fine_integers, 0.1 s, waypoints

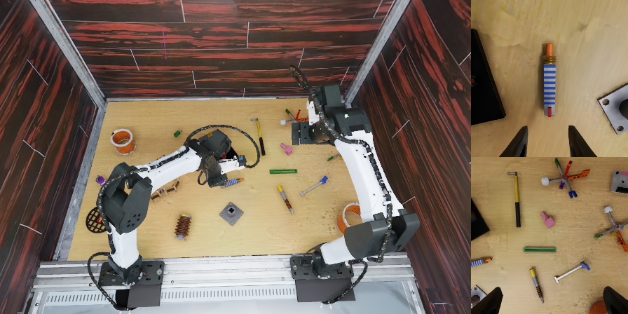R 348 -261 268, 46 0 -89, 1 -100 0, 93. L 303 18 67, 9 -26 -96, -96 -29 -1, 41. Camera -108 -8 936, 50 -3 -86, -3 -100 1
34759,-26140,26830,-30518,-234,-7402,9320,30290,1791,6737,23751,-17662,3403,4115

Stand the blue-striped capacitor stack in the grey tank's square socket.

34837,-26050,26924,-30491,-185,-7454,9320,30350,1358,5176,23767,-17623,3340,4154
